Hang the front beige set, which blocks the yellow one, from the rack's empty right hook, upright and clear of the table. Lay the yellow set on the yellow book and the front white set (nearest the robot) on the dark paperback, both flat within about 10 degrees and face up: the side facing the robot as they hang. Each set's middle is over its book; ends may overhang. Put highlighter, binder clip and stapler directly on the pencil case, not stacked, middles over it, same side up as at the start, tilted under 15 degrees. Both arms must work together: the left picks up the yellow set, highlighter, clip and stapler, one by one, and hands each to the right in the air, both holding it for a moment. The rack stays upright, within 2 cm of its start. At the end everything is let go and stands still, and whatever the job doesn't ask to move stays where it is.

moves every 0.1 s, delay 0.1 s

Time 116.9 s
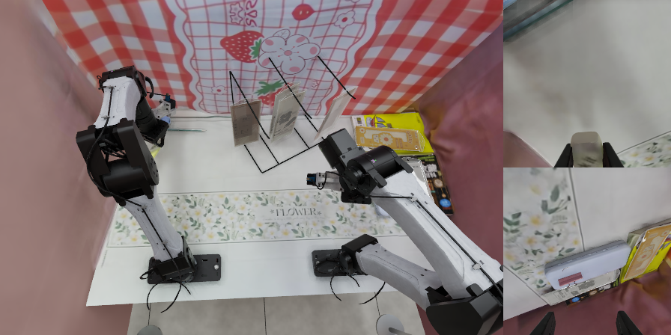C567 R567661309540587529507465593050 L427680349503599490589493456024

R461493502512508517500 L540466493502483487500
R464495502511506516500 L535469494502485489500
R462493503512507517500 L538467493502484488500
R460492505513508518500 L540467493502483487500
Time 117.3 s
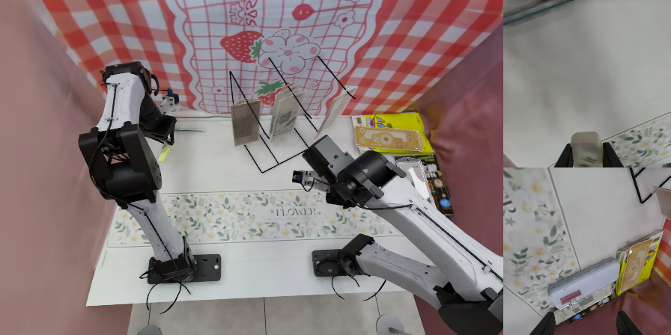C567 R557658309530587538514456589050 L436675347514599490594484470024

R463492506512507517500 L536469494502485489500
R460491507514507517500 L539469492502484488500
R458490509515508518500 L541469490501483486500
R462490510514506515500 L536473490500485488500
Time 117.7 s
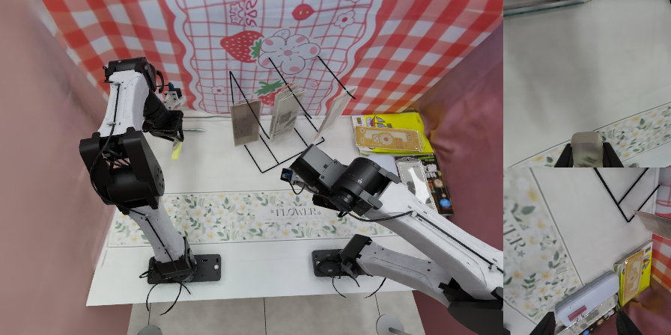C567 R546656309520586547522450584050 L446668346524597493596475484024

R460489512515507517500 L539472490500484487500
R458487513516508518500 L541472489500483486500
R461488512514507516500 L537476490500485487500
R458487513515507517500 L538473491501484487500
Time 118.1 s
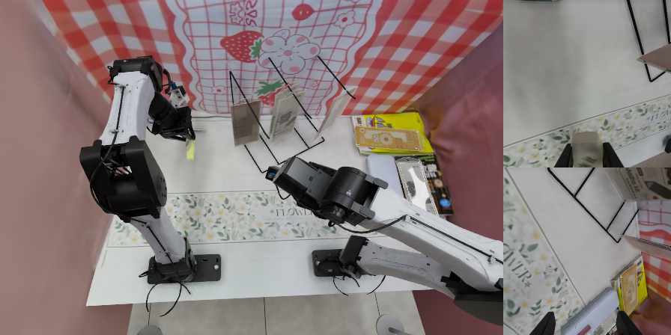C567 R535653309511582556530443577050 L456662343535594496594465500024

R456485514517508518500 L540472493501483486500
R460487512515506517500 L535475494501485488500
R458485513516506518500 L538473495502484487500
R456483514517507519500 L539472496502483486500
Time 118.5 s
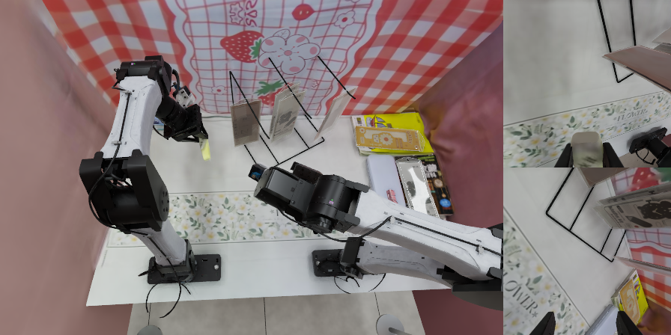C567 R524650311503575566539438569050 L466657341544590501589457514024

R460484512516506517500 L534475496502485487500
R456483512516506519500 L535473497503485487500
R456482513517507520500 L535473498503484486500
R460483512515506519500 L531476498503486488500
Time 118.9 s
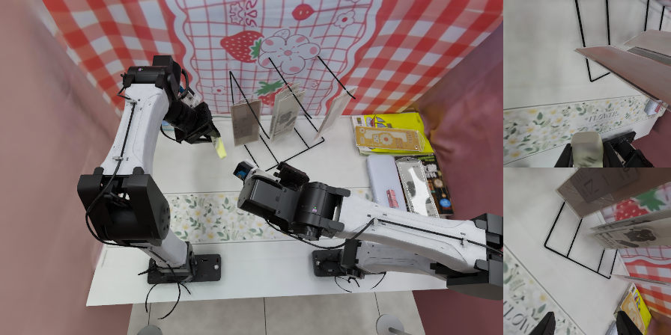C567 R514647312497566575548435559050 L475652338552585507581449528024

R459483511516505519500 L526478500503489489500
R462482511515505519500 L519481502504492491500
R461482510515505518500 L515485502503494493500
R469485510512505515500 L512487501504496494500
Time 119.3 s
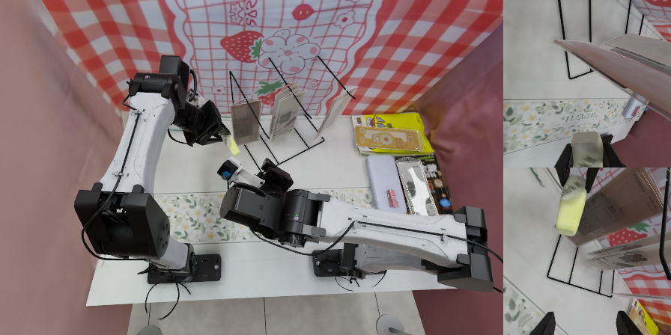C567 R503645313491555583557434550050 L481648337556582512573444538024

R473486511510504514500 L509488501505498495500
R478488512509504513500 L507489500505500496500
R478489511508503512500 L506489500505501497500
R480491511507503511500 L506489501505501497500
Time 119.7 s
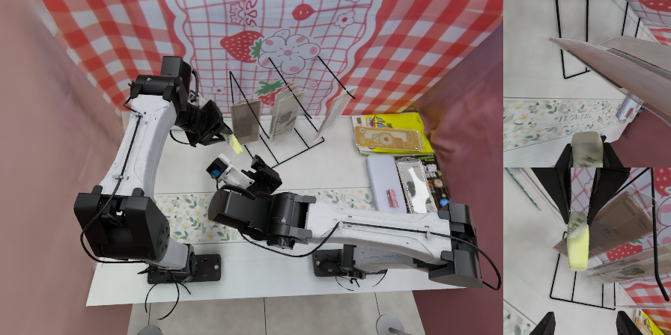C567 R497642315489548587563436544050 L483648338558581514571443541024

R481493510506502509500 L506489501505502497500
R484493508506502508500 L506490500505502497500
R486494510505501507500 L506490501506502498500
R488495511504501507500 L506490501506502498500
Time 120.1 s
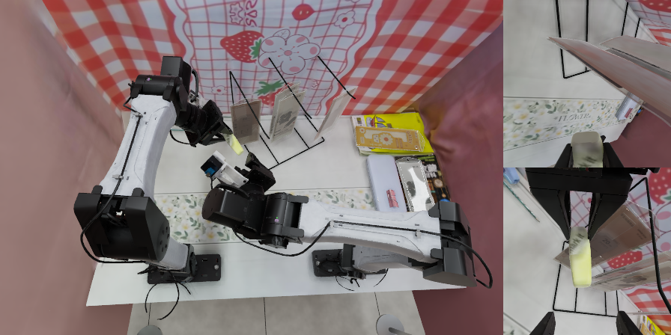C567 R494642317488544589566437540050 L483648338558581514570442542024

R490497512504501506500 L506490501506502498500
R491499510503501505500 L505490501506502498500
R493502508502501504500 L505490501506501498500
R495503506502501503500 L505490501506501498500
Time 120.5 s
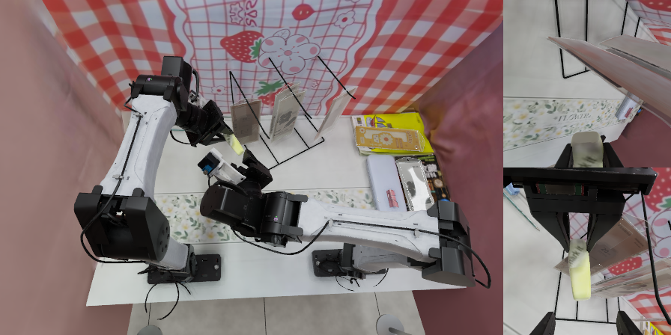C567 R492640318486542590568439539050 L483648338558580514570442541024

R495504505 L505490501506502498500
R496504505 L505490500505502498500
R497504505 L505490500505502498500
R497505505 L505490500505502498500
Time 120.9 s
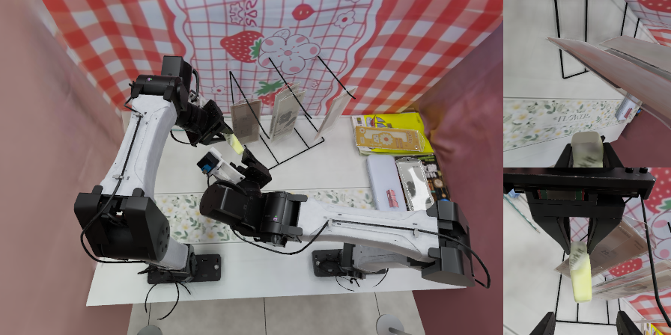C567 R491640318485541590569439539050 L483648338558580514570442542024

R497505505 L505490500505502498500
R497505505 L505490500505502498500
R497505505 L504490500505502498500
R497505505 L503491501505501498500
R498504504 L502495501504501499500
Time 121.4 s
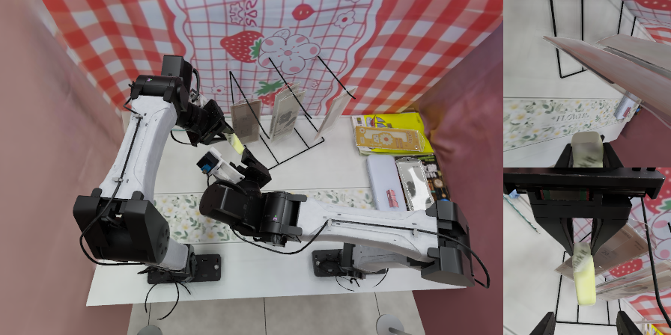C567 R491640318485541590569439539050 L484646337559580515570441540024

R498502503 L501498502
hold
hold
hold
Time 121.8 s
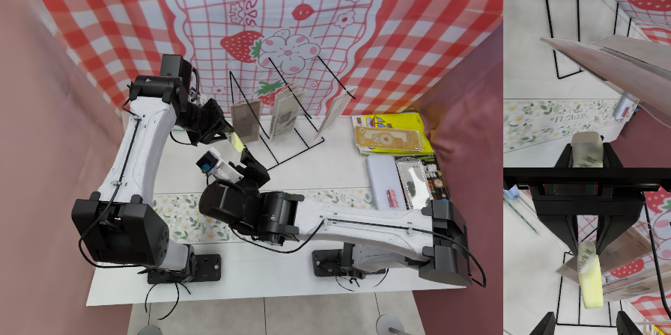C567 R490641319485540590570440538050 L484645338559579516570440539024

hold
hold
hold
hold
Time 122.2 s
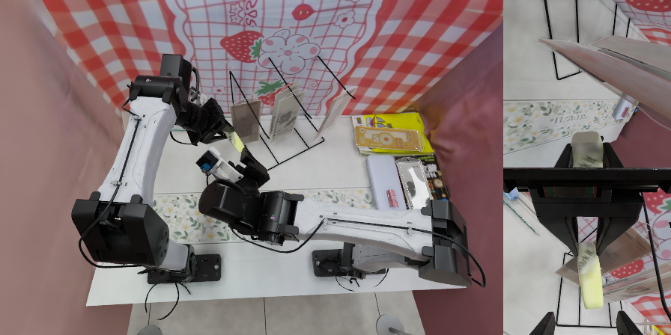C567 R490641319485540591570440538050 L484645338559579517570439538024

hold
hold
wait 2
R501501503499499499500
R501502506498498498500
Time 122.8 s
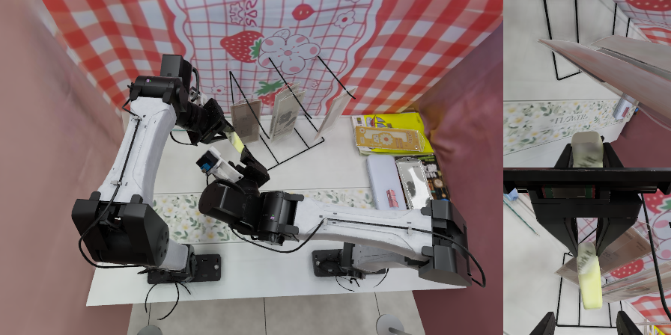C567 R490641319485540591570440538050 L484645338559579517570439537024

R500504513497496498500
R497506515495494498500
R494506513495493499500
R491505510496492500500
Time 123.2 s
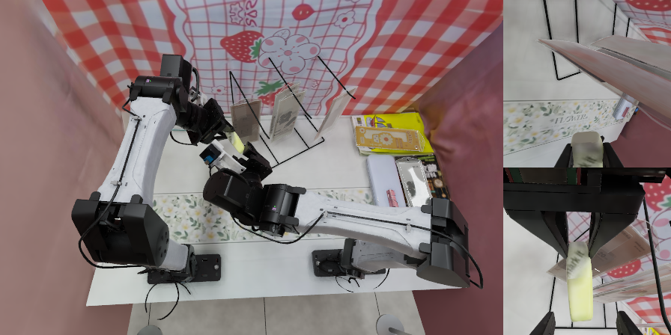C567 R492642325488541590568438538050 L484645338559579517570439537024

R490505507496492501500
R490506506497493501500
R490504505497494501500
R490504504497495501500
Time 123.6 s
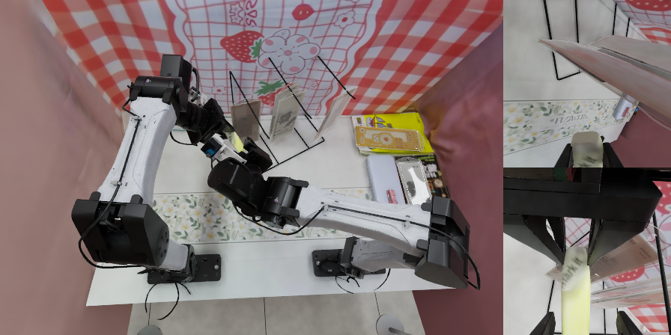C567 R492643328485543589566438541050 L484645338559579517570439537024

R490504505497495501500
R491504505498495502500
R491501503498496503500
R491500500498496503500
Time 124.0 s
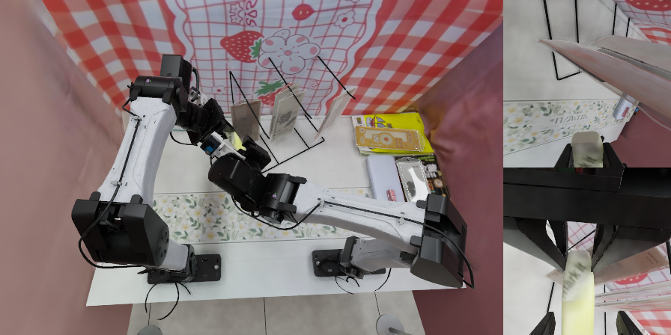C567 R492645330485544588565437543050 L484645338559579517570439537024

R492500498498496503500
R492499498498496502500
R493499498499497502500
R493499498499497502500
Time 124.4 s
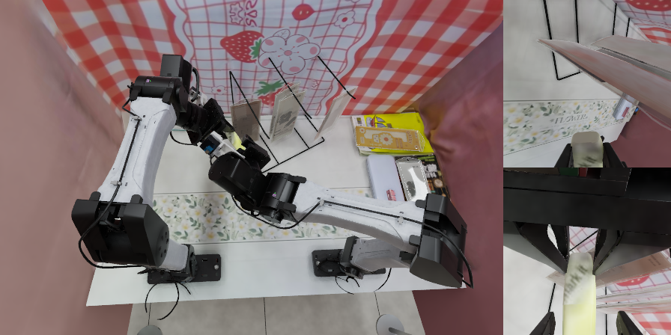C567 R491645331484545588565437544050 L484645338559579517570439537024

R493499499499497503500
R494499498499497502500
R494499498498497502500
R494500498498497502500
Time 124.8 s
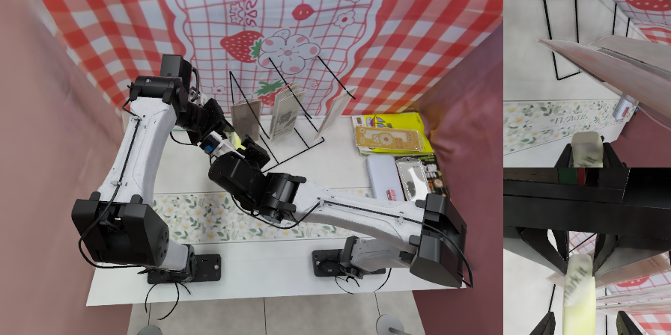C567 R491645331484544588565438544050 L484645338559579517570439537024

R495500498498497502500
R494500498498497502500
R495500498498497502500
R495500498498497502500
R494500498498497502500
R494500498498497502495
R494500498498497502495
R494500498498497502490
R494500498498497502490
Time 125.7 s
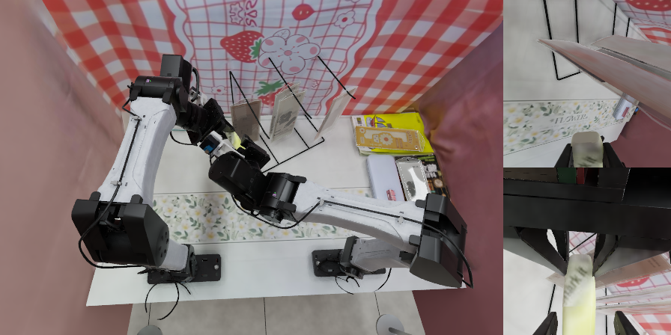C567 R491645331483545588565438544045 L484645338559579517570439537024

R495499498499498502490
R497499499499499502490
R498498499500499501490
R498498499500499501490
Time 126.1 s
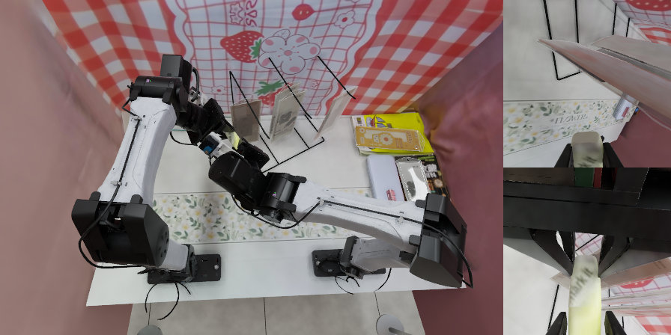C567 R490646330481546587564439546030 L484645338559579517570439537024

R498498500500500501490
R499498500500500501490
R499497500500500501490
R499497500500500501495
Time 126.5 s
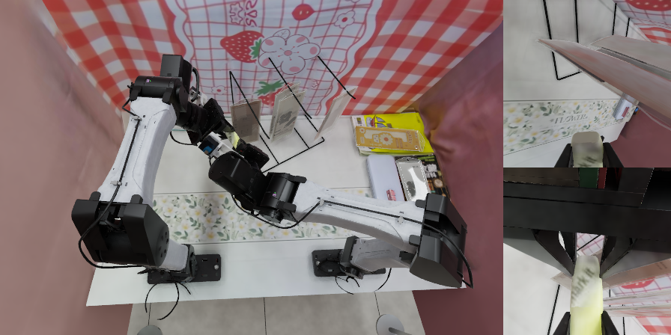C567 R490646330481546587564439546023 L484645338559579517570439537024

R499497500500500501495
R499497500500500501495
R499497500500500501505
R499497500
R499497500
R499498500
R499498500
R499498500
R499498500
R499498500
R499498500
R499498500
R499498500
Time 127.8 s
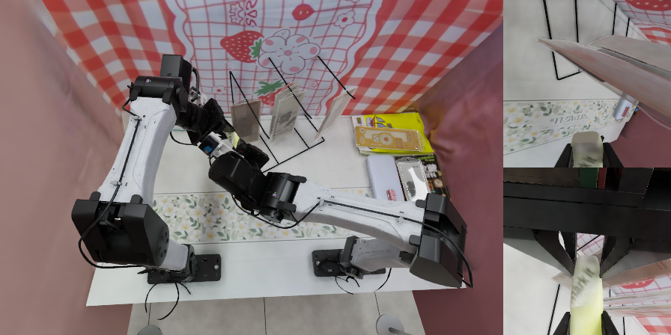C567 R490646330481546587564439546023 L484645338559579517570439537024

R499498500
R499498500 L500500500500500500529
R499498500 L500500500500500500529
L500500500500500500518
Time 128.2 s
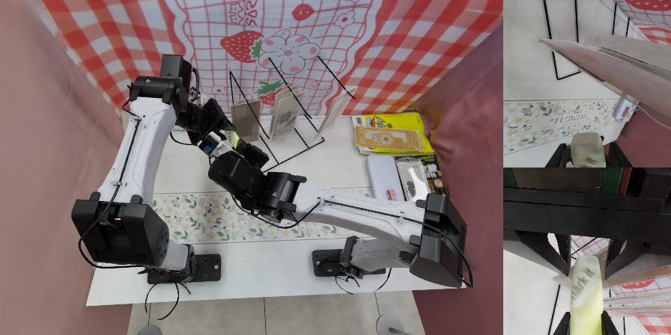C567 R489645330481546587565439546023 L484645338559579517570439537043

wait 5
L498498499
L497495499
L489487497
L483478496
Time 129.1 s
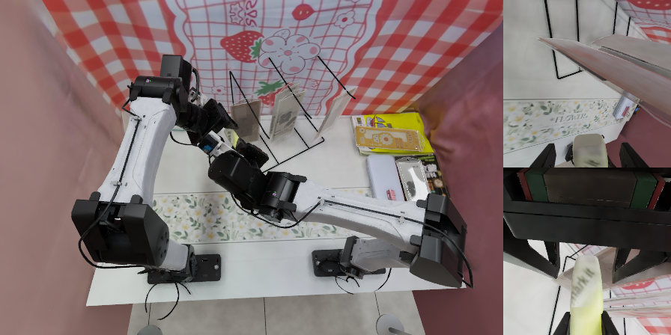C567 R489645330481546587565440546023 L484645337559579516570440538052

R506501498501503501500 L478476500505503502500
R511501496501505502500 L477481503507506505500
R525501493502512504500 L480497507509511509500
R538500489503517505500 L481509512512514512500
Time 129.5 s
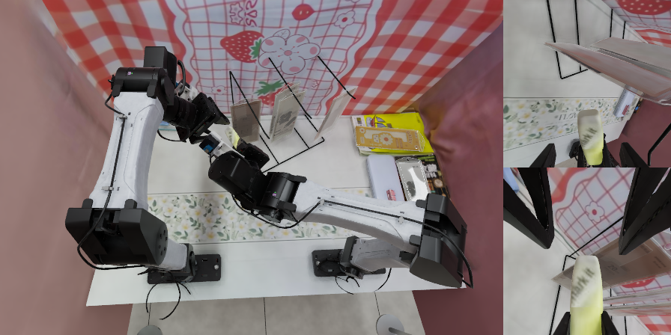C567 R490646330482546587567441545024 L478638337558579519572439533052

R548498487505522507500 L479520518513516515500
R555498487505525507500 L478524523514516516500
R544499491504520504500 L482521520511512513500
R546502491504521504500 L481522521511512514500
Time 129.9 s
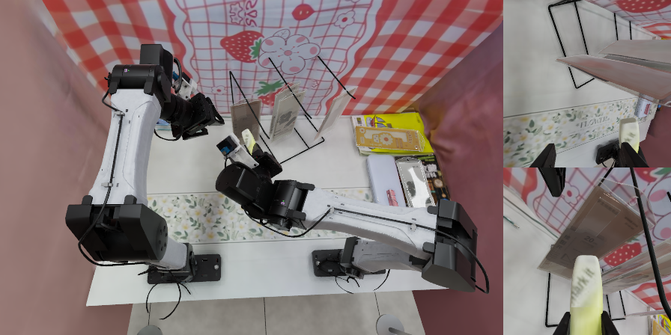C567 R501646327495542590578446530024 L474641340552583521582445515052

R549505490504522504500 L479523522512514515500
R542504491504518502500 L482520520510511512500
R546503491505519502500 L480522521510512514500
R550504491505521503500 L479522522511513515500
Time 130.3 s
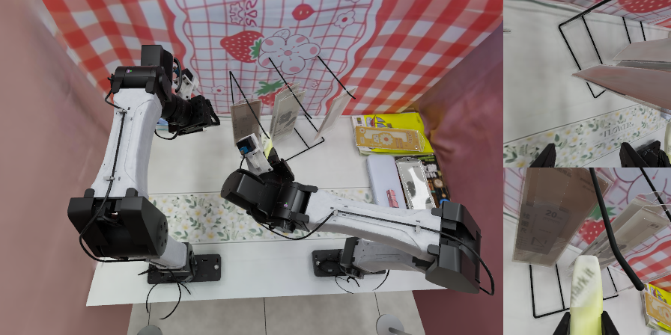C567 R511647326509541591586451514024 L471645343546586524588453500052

R542502492504517502500 L482519520509510513500
R547503493505519502500 L480521521509511514500
R551504493505521502500 L478522522510513516500
R545503494505518500500 L481519519508510513500
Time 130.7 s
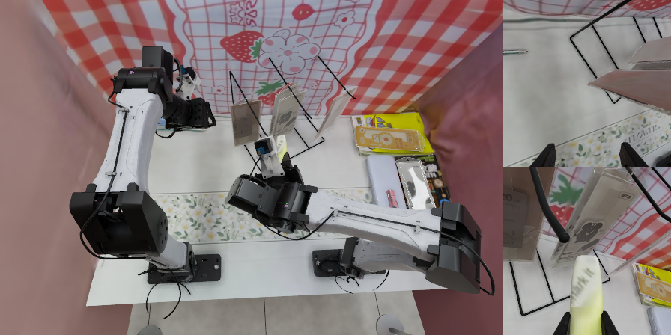C567 R520649324521540589590457498024 L467648347539588527592464485052

R548505494505519500500 L479520520508512515500
R550507494505520500500 L478520522509513516500
R543506495503517497500 L481519519507511513500
R545507496503518497500 L479520520507511515500
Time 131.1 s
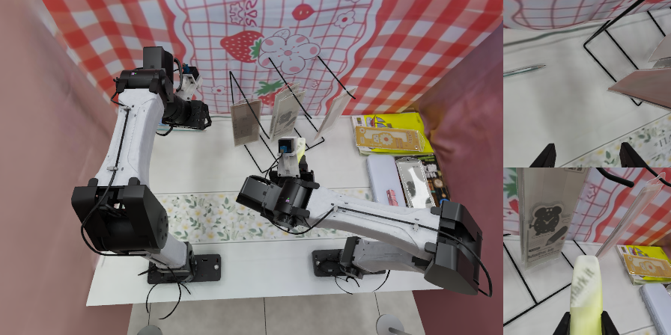C567 R531651324534540585592466479024 L463652350531590530593477471052

R548507496504519498500 L477520521508513516500
R542505496503516497500 L480518518507511514500
R544507496503516497500 L478519519506512515500
R545508496503517498500 L476520520507513517500
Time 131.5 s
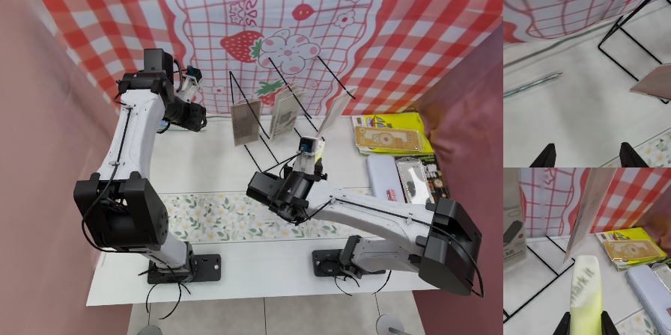C567 R542654324547540579588472461024 L460655353524591532591490459052

R539507496501514497500 L479517519505510514500
R541507497502516498500 L477518518505511516500
R542508497502517500500 L476518519506513518500
R537508496500514498500 L479516517505510515500
